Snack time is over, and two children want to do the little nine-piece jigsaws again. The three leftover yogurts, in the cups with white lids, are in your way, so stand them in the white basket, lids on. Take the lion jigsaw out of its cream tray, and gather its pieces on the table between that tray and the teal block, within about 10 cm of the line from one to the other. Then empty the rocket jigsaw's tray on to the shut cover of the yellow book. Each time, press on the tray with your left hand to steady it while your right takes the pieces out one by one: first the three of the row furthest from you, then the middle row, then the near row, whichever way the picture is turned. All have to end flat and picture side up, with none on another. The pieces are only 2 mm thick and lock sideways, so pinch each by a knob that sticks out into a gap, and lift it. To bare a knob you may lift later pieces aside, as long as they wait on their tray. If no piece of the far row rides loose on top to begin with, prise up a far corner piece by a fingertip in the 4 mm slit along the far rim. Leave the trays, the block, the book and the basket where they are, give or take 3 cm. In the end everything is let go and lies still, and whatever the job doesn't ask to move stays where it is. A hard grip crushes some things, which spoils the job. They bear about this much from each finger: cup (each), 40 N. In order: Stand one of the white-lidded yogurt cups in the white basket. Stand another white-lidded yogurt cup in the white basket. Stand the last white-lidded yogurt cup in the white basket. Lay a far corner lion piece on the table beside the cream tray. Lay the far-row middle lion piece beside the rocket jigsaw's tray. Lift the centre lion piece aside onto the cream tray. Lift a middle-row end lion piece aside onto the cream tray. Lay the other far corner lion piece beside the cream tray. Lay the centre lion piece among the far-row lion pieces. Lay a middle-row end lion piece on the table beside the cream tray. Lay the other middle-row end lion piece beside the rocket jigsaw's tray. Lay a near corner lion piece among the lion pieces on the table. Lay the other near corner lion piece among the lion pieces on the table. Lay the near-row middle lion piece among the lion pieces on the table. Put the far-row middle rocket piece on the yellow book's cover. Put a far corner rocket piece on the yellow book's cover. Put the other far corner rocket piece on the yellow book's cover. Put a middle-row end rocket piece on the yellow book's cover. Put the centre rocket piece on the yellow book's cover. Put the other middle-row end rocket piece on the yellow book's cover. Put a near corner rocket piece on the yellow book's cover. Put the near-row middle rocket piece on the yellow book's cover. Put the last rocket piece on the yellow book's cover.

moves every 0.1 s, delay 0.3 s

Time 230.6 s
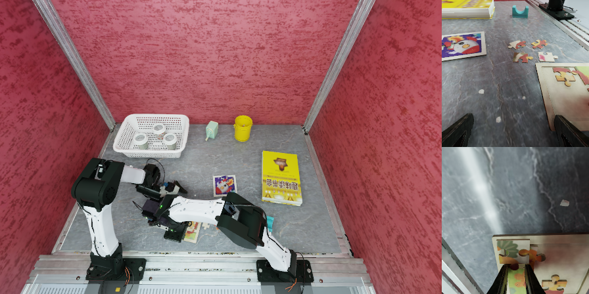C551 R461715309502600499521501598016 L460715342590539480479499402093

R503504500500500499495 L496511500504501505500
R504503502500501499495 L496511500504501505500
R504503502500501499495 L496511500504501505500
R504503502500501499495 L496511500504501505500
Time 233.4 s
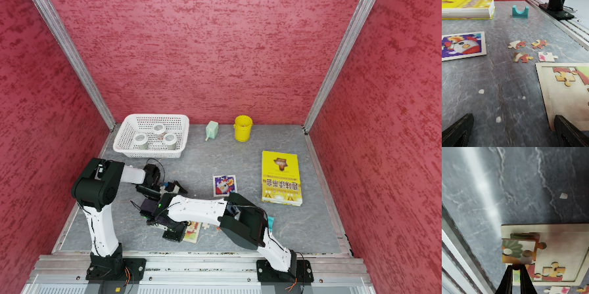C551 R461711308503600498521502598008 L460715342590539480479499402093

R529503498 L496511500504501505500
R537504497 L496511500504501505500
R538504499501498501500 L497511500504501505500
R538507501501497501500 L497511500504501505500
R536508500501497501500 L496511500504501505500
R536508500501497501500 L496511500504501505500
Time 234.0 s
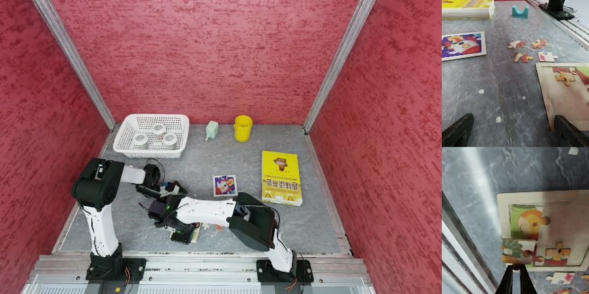C551 R472710307504600498521501598008 L460715342590539480479499402093

R533508500501497501500 L496511500504501505500
R531508500501497501500 L496511500504501505500
R524508500501497500500 L496511500504501505500
R517513500501497500500 L496511500504501505500
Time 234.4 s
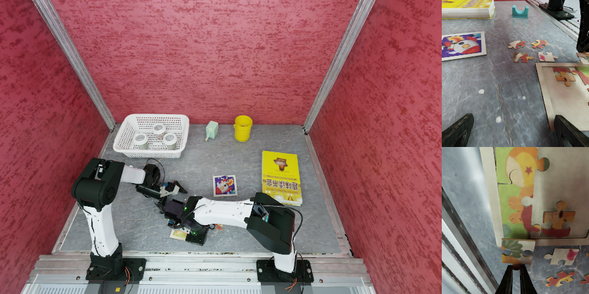C551 R484711306503600499520501598008 L460715342590539480479499402093

R512517500 L496511500504501505500
R509517500 L496511500504501505500
R506512500 L496511500504501505500
R503508501 L496512500504501505500
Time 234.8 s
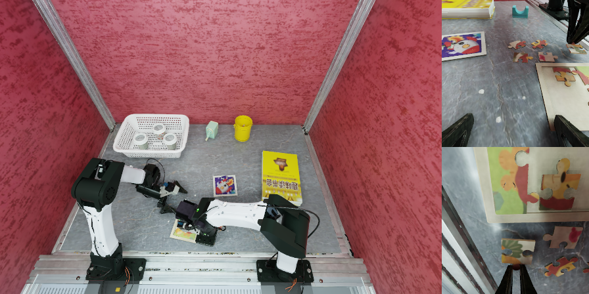C551 R490712306502600500519500598007 L460715342590539480479499402093

R503507500 L496511500504501505500
R505507500 L496511500504501505500
R506507499499499499514 L496511500504501505500
R505505499499499498511 L496511500504501505500
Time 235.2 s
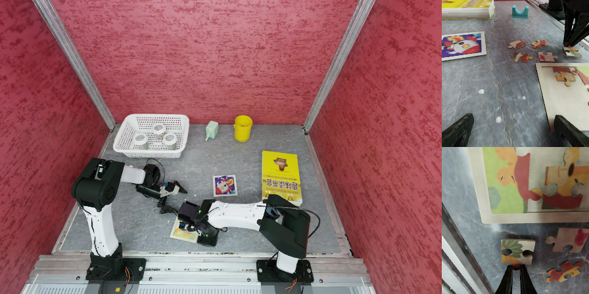C551 R491714306501600500519499598007 L460715342590539480479499402093

R503503500499499499507 L496511500504501505500
L496511500504501505500
L496511500504501505500
L496511500504501505500
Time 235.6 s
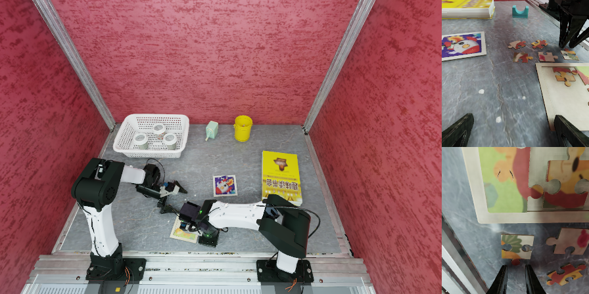C551 R492715306502600500518500598019 L460715342590539480479499402093

R500498499 L497511500504501505500
R500495499 L497511500504501505500
R501490499 L496511500504501505500
R500484499 L496511500504501505500
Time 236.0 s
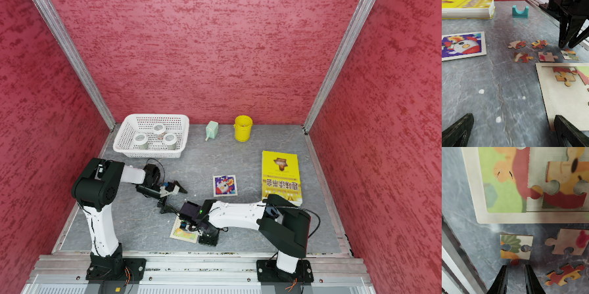C551 R492715306502600500517500599019 L460715342590539480479499402093

R499484500 L496511500504501505500
R497485500 L496511500504501505500
R498489500 L496511500504501505500
R499492500 L496511500504501505500
R498492500 L496511500504501505500
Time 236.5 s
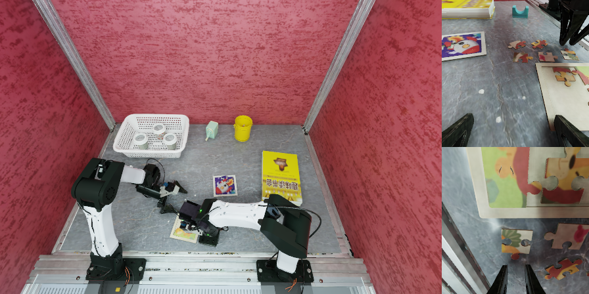C551 R492713306502600500517500599019 L460715342590539480479499402093

R498493500 L496511500504501505500
R497493500 L496511500504501505500
R499496500 L496511500504501505500
R499498500 L496511500504501505500
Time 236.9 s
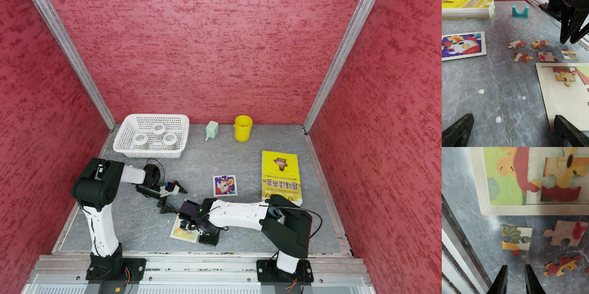C551 R492712306503600500517500599019 L460715342590539480479499402093

L496511500504501505500
L496511500504501505500
L496511500504501505500
L496511500504501505500
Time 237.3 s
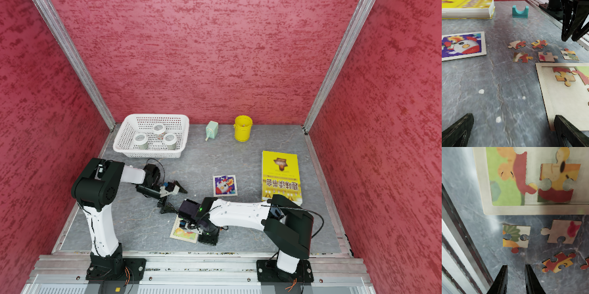C551 R492711306502600500517500599019 L460715342590539480479499402093

R486500506 L497511500504501505500
R472499512500499501500 L497511500504501505500
R461501517500498501500 L496511500504501505500
R474507512 L496511500504501505500
R480510510498497497500 L496511500504501505500
R482510509498497496500 L496511500504501505500
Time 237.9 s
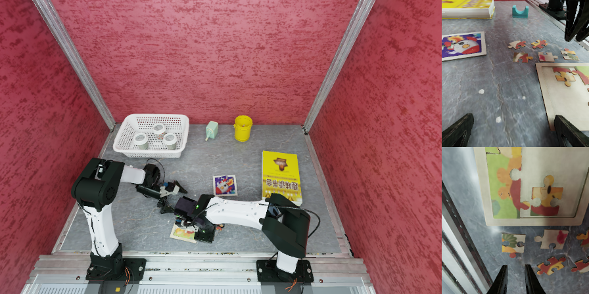C551 R483708310498600502517499599019 L460715342590539480479499402093

R476509512498497497500 L496511500504501505500
R479510511498498497500 L496511500504501505500
R488510507498498497500 L496511500504501505500
R493513506497498496500 L496511500504501505500
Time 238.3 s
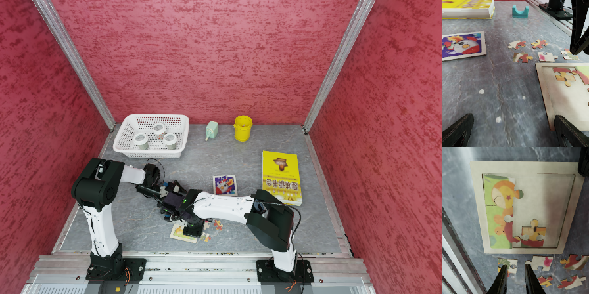C551 R474708314497600502515498599019 L460715342590539480479499402093

R496515505497498496500 L496511500504501505500
R496516506497499497500 L496511500504501505500
R497516505497499497500 L496511500504501505500
R497515504497499497500 L496511500504501505500
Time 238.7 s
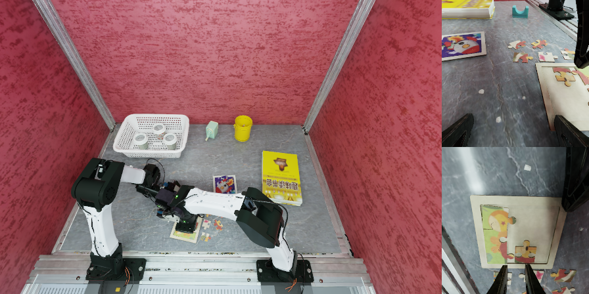C551 R469708317497600502514498599019 L460715342590539480479499402093

R495515504498498498500 L496511500504501505500
R496516504497498498500 L496511500504501505500
R497516503497499497500 L496511500504501505500
R498514502497499498500 L496511500504501505500
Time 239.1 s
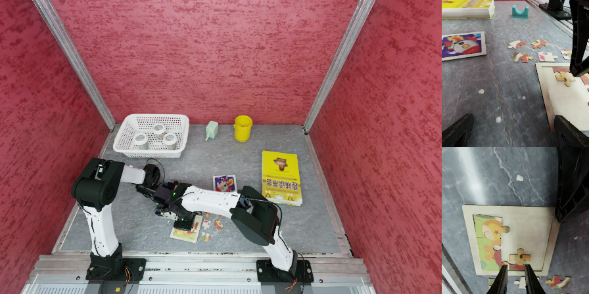C551 R467709319497600502513498599019 L460715342590539480479499402093

R500513500497499497500 L497511500504501505500
R502513499497499497500 L497511500504501505500
R502512499498499497500 L496511500504501505500
R502513499498499498500 L496511500504501505500
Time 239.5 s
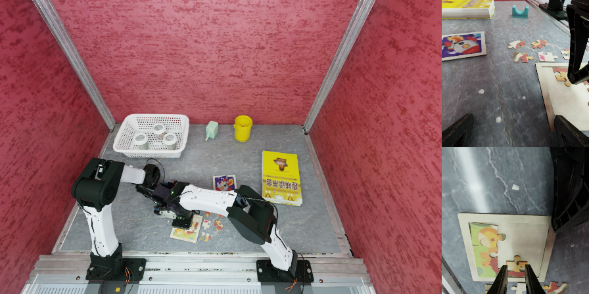C551 R466710320498600502513499599019 L460715342590539480479499402093

R503513499498500497500 L496511500504501505500
R502512498498500498500 L496511500504501505500
R502509499 L496512500504501505500
R501504499 L496511500504501505500
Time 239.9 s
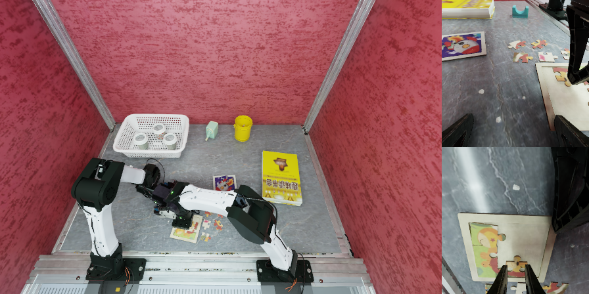C551 R466710320499600501512499599019 L460715342590539480479499402093

L496511500504501505500
R501502499 L496511500504501505500
R501501499 L496511500504501505500
L496511500504501505500
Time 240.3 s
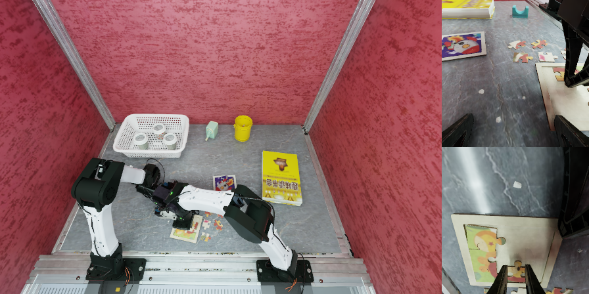C551 R467712319500600500512500599019 L460715342590539480479499402093

L496511500504501505500
L496511500504501505500
R499500500 L496511500504501505500
R498500501 L496511500504501505500
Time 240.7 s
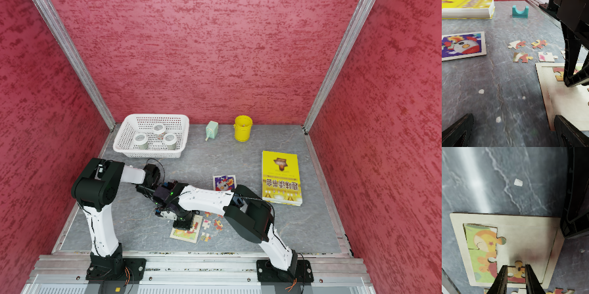C551 R467713319500600499512501599019 L460715342590539480479499402093

R498499501 L496511500504501505500
R498499501 L496511500504501505500
R498499501 L496511500504501505500
R497499501 L496511500504501505500
R497499501 L496511500504501505500
R497499501 L497511500504501505500
R497499501 L497511500504501505500
R497499502 L496511500504501505500
R497499501 L496511500504501505500
L496511500504501505500
L496511500504501505500
L496511500504501505500
L496511500504501505500
R502505501499500499500 L496511500504501505500
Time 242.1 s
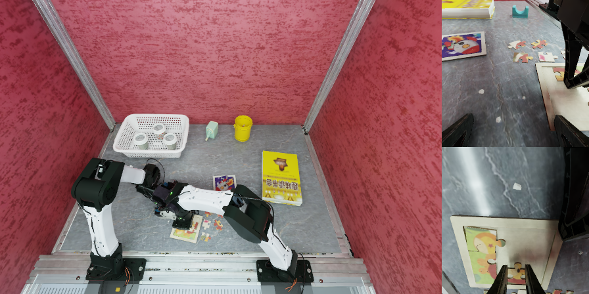C551 R466713320500600500512500599019 L460715342590539480479499402093

R503509501499499497500 L496511500504501505500
R504511501498499497500 L496511500504501505500
R504511501498499497500 L496511500504501505500
R503506501 L496511500504501505500
R503505501 L496511500504501505500
R503505501 L496511500504501505500
R503505501 L496511500504501505500
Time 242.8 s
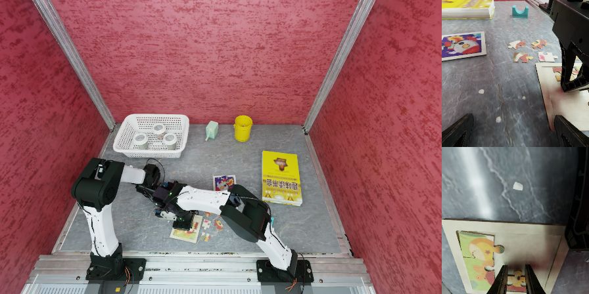C551 R467715320502600498512502599019 L460715342590539480479499402093

R503505501 L496511500504501505500
R503505501 L497511500504501505500
R503504500500500498495 L496511500504501505500
R503504500501500498495 L496511500504501505500
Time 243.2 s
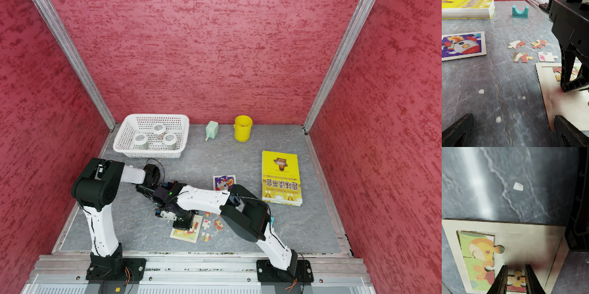C551 R467715320502600498511502599019 L460715342590539480479499402093

R503504500501501498492 L496511500504501505500
R503503501501501498493 L496511500504501505500
R504503502502501498495 L496511500504501505500
R504503503502500498495 L496511500504501505500
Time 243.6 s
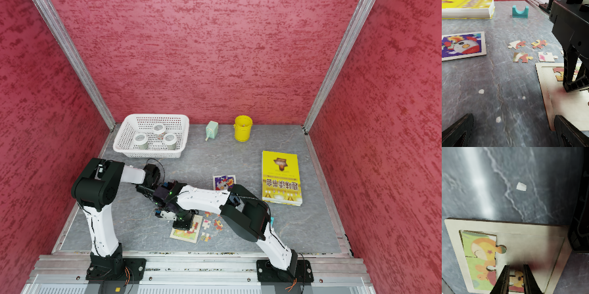C551 R466715319501600496511504599011 L460715342590539480479499402093

R504503503502500498495 L496511500504501505500
R504503503502500498495 L496511500504501505500
R503499503502501498505 L496511500504501505500
R503496503502501498500 L497511500504501505500
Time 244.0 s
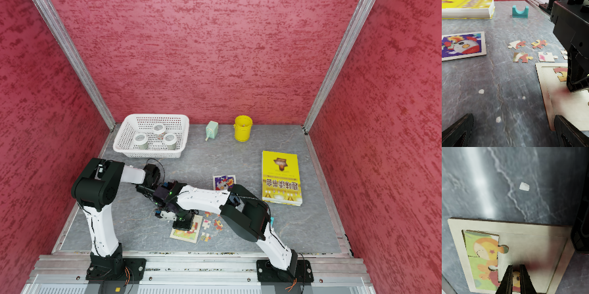C551 R466715319501600495511505599007 L460715342590539480479499402093

R503488503 L496511500504501505500
R501481504 L496511500504501505500
R501482502 L496511500504501505500
R500482499 L496511500504501505500
R499483496 L496511500504501505500
R499483495 L496512500504501505500
R499483495498500502500 L496511500504501505500
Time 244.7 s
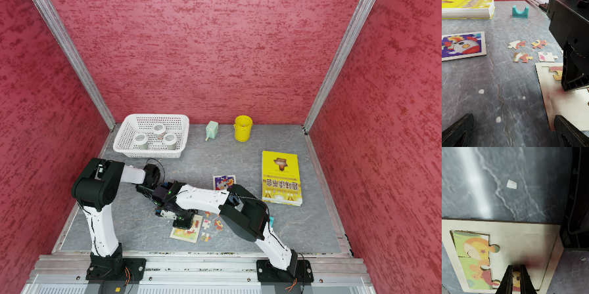C551 R467715321504600499512500599007 L460715342590539480479499402093

R498483495498500502500 L496511500504501505500
R498484495498500502500 L496511500504501505500
R495486496498500504500 L497511500504501505500
R495489497499500504500 L497511500504501505500
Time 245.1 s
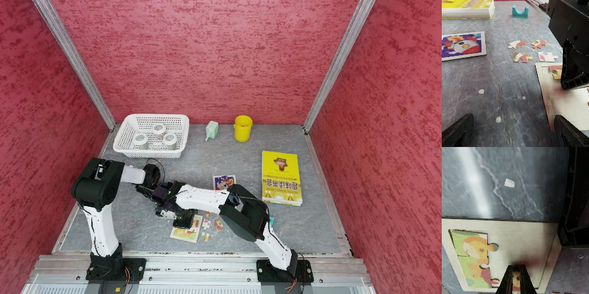C551 R468714321506600499512500599007 L460715342590539480479499402093

R495490498499500504500 L496512500504501505500
R495491498500500504500 L496511500504501505500
R495493499500500504500 L496511500504501505500
R496497500 L496511500504501505500
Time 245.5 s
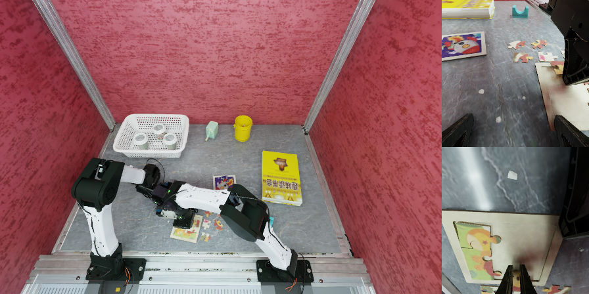C551 R468713320506600498512501599007 L460715342590539480479499402093

R498500500 L496511500504501505500
R498503500 L496511500504501505500
R499503501 L496511500504501505500
R499503501 L496511500504501505500
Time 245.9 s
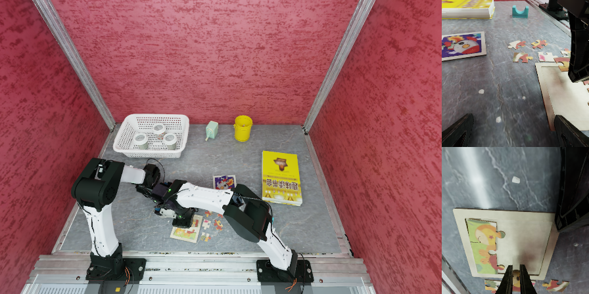C551 R467710320503600498512502599007 L460715342590539480479499402093

R500503500 L496511500504501505500
R501502500 L496511500504501505500
R502503499 L496511500504501505500
R502502499 L496512500504501505500
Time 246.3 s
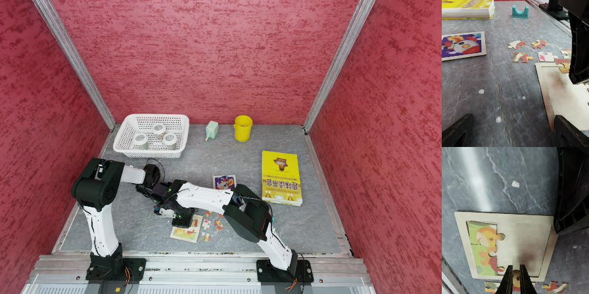C551 R466710320502600498512501599007 L460715342590539480479499402093

R502502499 L496511500504501505500
R502502500 L496511500504501505500
R502502500 L496511500504501505500
R512502488500507499500 L496511500504501505500
R521502477500514499500 L496511500504501505500
R520499479500514499500 L497511500504501505500
R518493491502518502500 L497511500504501505500
R521494504503521504500 L496512500504501505500
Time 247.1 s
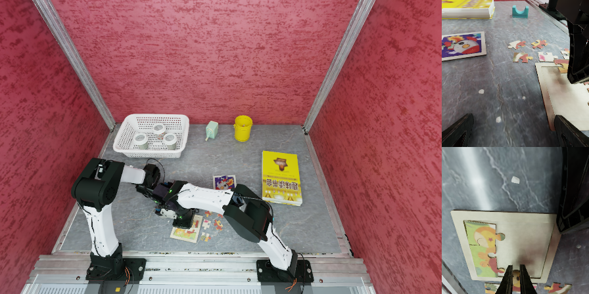C551 R471713318505600497517502598007 L460715342590539480479499402093

R531498516502523502500 L496511500504501505500
R533498525502524502500 L496511500504501505500
R524498528503520502500 L496511500504501505500
R525499527503519502500 L496511500504501505500
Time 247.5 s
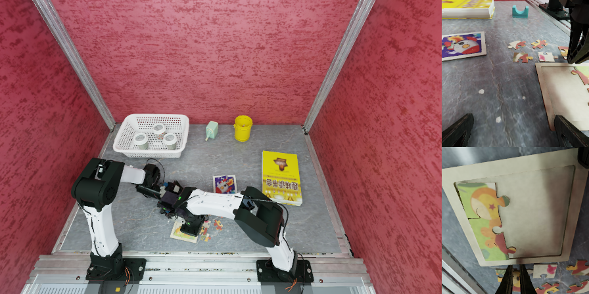C551 R481712314505600497534501594007 L460715342590539480479499402093

R526499527502518502500 L496511500504501505500
R525499524502516501500 L496511500504501505500
R527499527502517501500 L496511500504501505500
R528499527503518501500 L496511500504501505500
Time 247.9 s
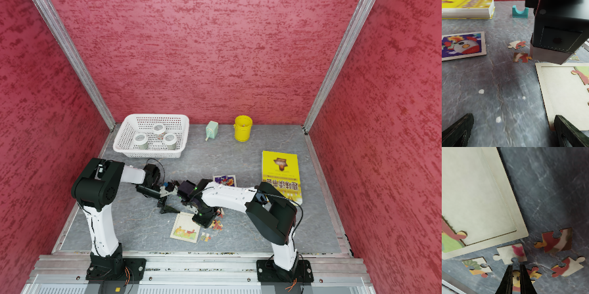C551 R490712322504600497553501585007 L460715342590539480479499402093

R526499523503516501500 L496511500504501505500
R528499525503516501500 L496511500504501505500
R525499524503515501500 L496511500504501505500
R524500523502514500500 L496511500504501505500
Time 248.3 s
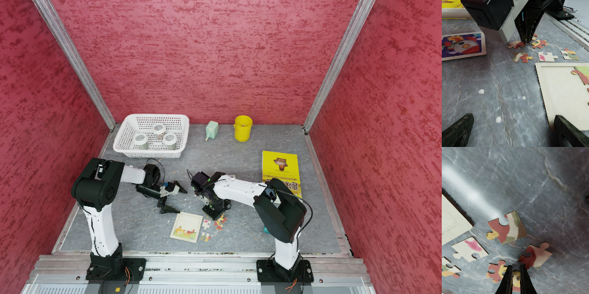C551 R500713330503600497568500573007 L460715342590539480479499402093

R518499518502511500500 L496511500504501505500
R512504513502508500500 L496511500504501505500
R509508510502506500500 L496511500504501505500
R507509508502504500500 L496512500504501505500
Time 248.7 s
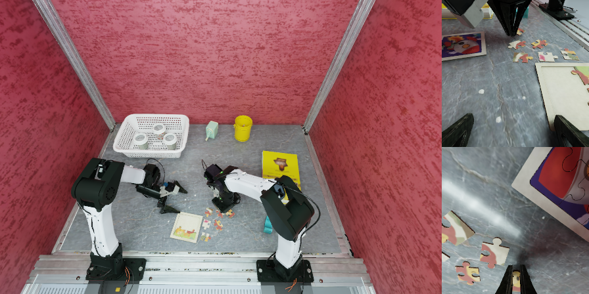C551 R508713337502600497579500562007 L460715342590539480479499402093

R504506507502503500500 L497511500504501505500
R502503506 L497511500504501505500
R501502505 L496511500504501505500
R501502504 L496511500504501505500
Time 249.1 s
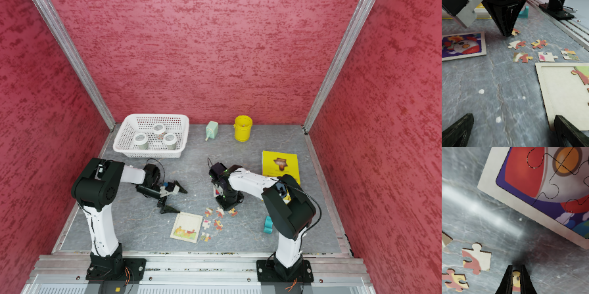C551 R510715338502600497581500558007 L460715342590539480479499402093

R502502503501501499514 L496511500504501505500
R502502503500501499512 L496511500504501505500
R502502502500501499507 L496511500504501505500
R502502502 L496511500504501505500
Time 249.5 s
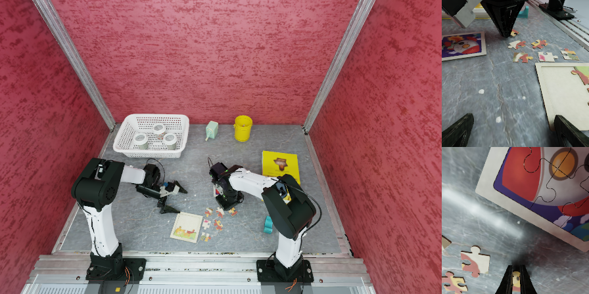C551 R510715339501600498581500558011 L460715342590539480479499402093

R501502501 L496512500504501505500
L496511500504501505500
R501499501 L496511500504501505500
R500496501 L496511500504501505500
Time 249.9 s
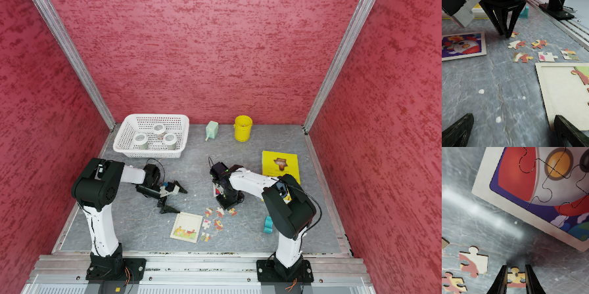C551 R510715339501600498582500558019 L460715342590539480479499402093

R500489501 L496511500504501505500
R500483501 L496511500504501505500
R499484501 L496511500504501505500
R499487501 L496511500504501505500
R500490500 L497511500504501505500
R500491500 L497511500504501505500
R499491501 L496511500504501505500
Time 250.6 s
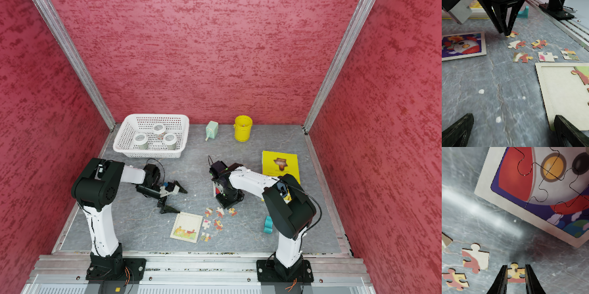C551 R510713339502600498582500557019 L460715342590539480479499402093

R499491501 L496511500504501505500
R499492502 L496511500504501505500
R499493502 L496511500504501505500
R499495501 L496511500504501505500
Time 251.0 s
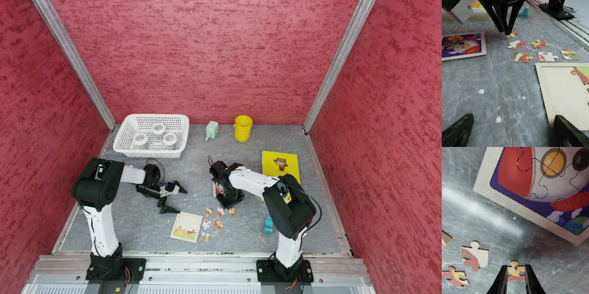C551 R510713339503600497582500557019 L460715342590539480479499402093

R499497501 L496511500504501505500
L496512500504501505500
L496511500504501505500
L496511500504501505500
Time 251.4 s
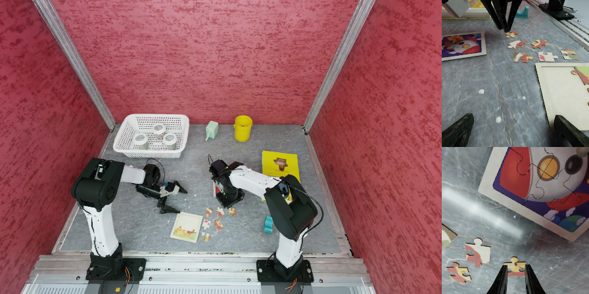C551 R510711339502600498582500557019 L460715342590539480479499402093

R487500492500508501500 L496511500504501505500
R474500484500515501500 L496511500504501505500
R475500485500515501500 L496511500504501505500
R469501481500518501500 L496511500504501505500
R468503480499523501500 L496511500504501505500
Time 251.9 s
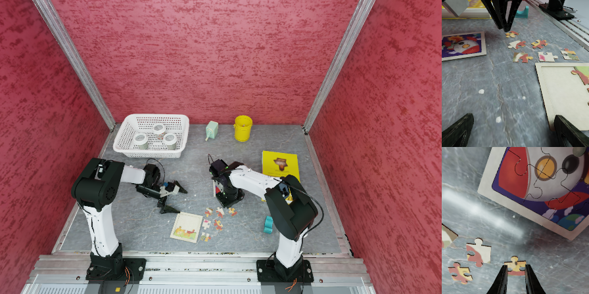C551 R508710338502600498585499553019 L460715342590539480479499402093

R474504483498520501500 L496511500504501505500
R470506480498522500500 L496511500504501505500
R470509478497525500500 L496511500504501505500
R475510480496521499500 L496511500504501505500
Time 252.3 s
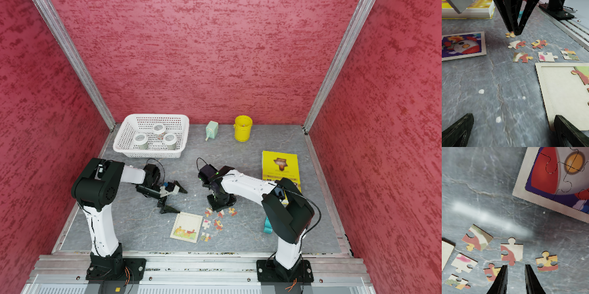C551 R498708333499600501592501539019 L460715342590539480479499402093

R472510478497522499500 L497511500504501505500
R470510478497524500500 L497511500504501505500
R474510481497520499500 L496511500504501505500
R475510480497519499500 L496511500504501505500
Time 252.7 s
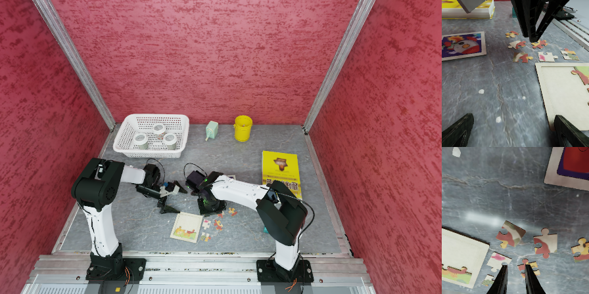C551 R489708328497600501598502520019 L460715342590539480479499402093

R479510483497519499500 L496511500504501505500
R480511484497518498500 L496511500504501505500
R482511484497515498500 L496511500504501505500
R490512488497511497500 L496511500504501505500
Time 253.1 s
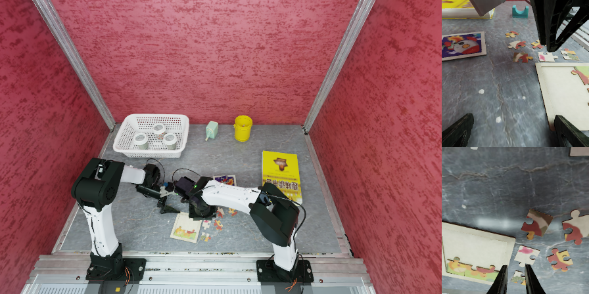C551 R480707323495600502600505502019 L460715342590539480479499402093

R494514489497508497500 L496511500504501505500
R495515489497506497500 L496511500504501505500
R494516489498505497500 L496511500504501505500
R493516488498504497500 L496511500504501505500
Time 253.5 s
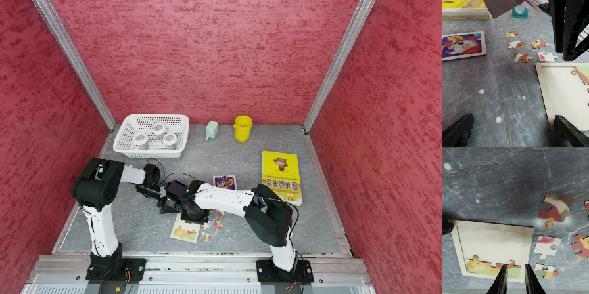C551 R476707320495600501599505489019 L460715342590539480479499402093

R492516489498504498500 L496511500504501505500
R492516491498504498500 L496511500504501505500
R492516492499503498500 L496511500504501505500
R493514493 L496511500504501505500
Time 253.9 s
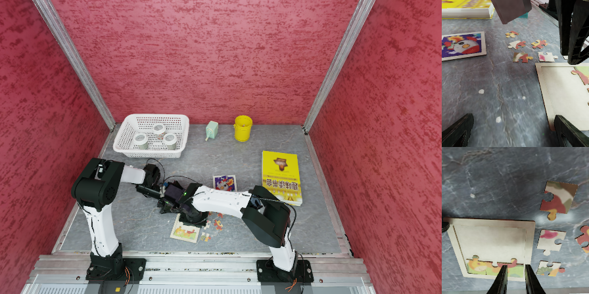C551 R474709318496600501599504485019 L460715342590539480479499402093

R494513495 L496511500504501505500
R496512496 L496511500504501505500
R497512497 L497511500504501505500
R497512497 L497511500504501505500
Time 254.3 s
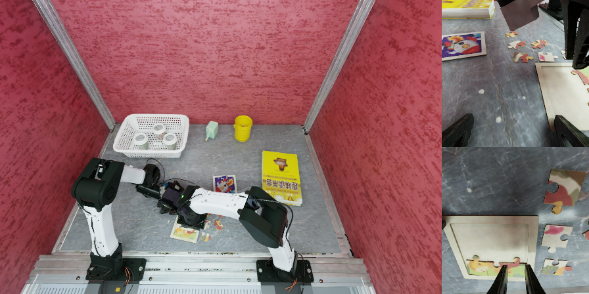C551 R473710316496600500598504482019 L460715342590539480479499402093

R497512497 L496511500504501505500
R498511498 L496511500504501505500
R498506499 L496511500504501505500
L496511500504501505500
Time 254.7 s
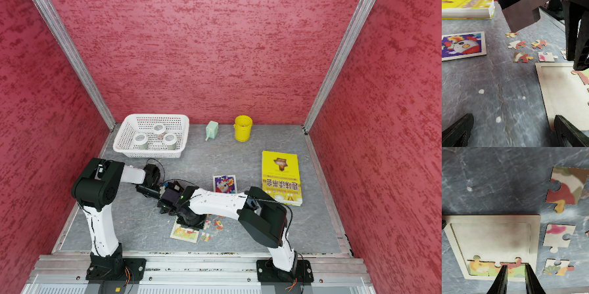C551 R473711316497600500598503482019 L460715342590539480479499402093

L496511500504501505500
L496511500504501505500
L496511500504501505500
L496511500504501505500
